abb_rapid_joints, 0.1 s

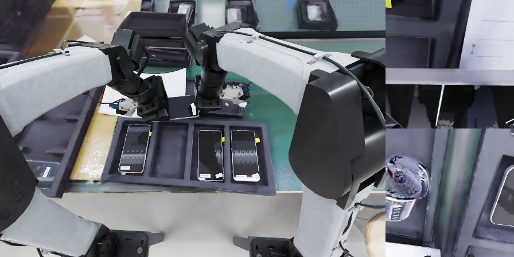R joints 29 119 99 -61 -3 113, 380 -6 89, 11 12 -99, -99 -11 -13, 28. L joints -9 102 73 -45 21 -111, 369 112 99, 21 -39 -90, 97 19 14, 76. Camera 50 2 551, 48 4 -88, 4 -100 -3
T_ROB_R: MoveAbsJ [29.4,119.4,99.3,-60.5,-2.9,112.6], vmax, fine, tool0;
T_ROB_R: g_MoveTo 28.2;
T_ROB_L: MoveAbsJ [-8.6,101.5,72.7,-44.7,20.8,-110.7], vmax, fine, tool0;
T_ROB_L: g_MoveTo 75.9;

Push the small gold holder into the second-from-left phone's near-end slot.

T_ROB_R: MoveAbsJ [28.7,120.1,99.0,-60.9,-1.8,112.6], vmax, fine, tool0;
T_ROB_R: g_MoveTo 27.9;
T_ROB_L: MoveAbsJ [-8.5,101.1,72.3,-44.4,20.2,-111.2], vmax, fine, tool0;
T_ROB_L: g_MoveTo 59.7;
